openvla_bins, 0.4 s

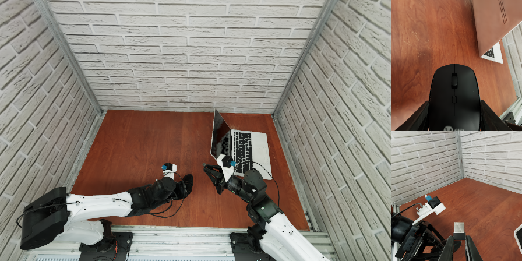R 48 149 715, -80 -39 45, 59 -52 61, 13. L -48 241 808, 58 -6 81, 77 -26 -58, 58. Camera 882, 2 -63 -78

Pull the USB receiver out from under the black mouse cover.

98 138 130 94 106 137 18 102 109 103 117 159 44 146
